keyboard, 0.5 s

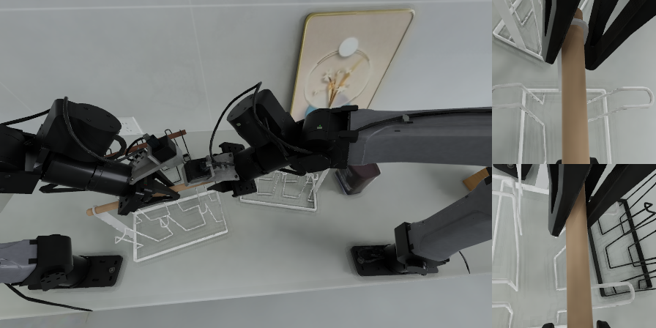R -75 361 220, -76 64 5, -28 -40 87, 27. L -152 366 194, 66 74 14, 32 -11 -94, 14. Camera 568, 0 81 59, 100 0 0

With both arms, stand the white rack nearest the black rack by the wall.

R> a1 r1 x27 L> x14
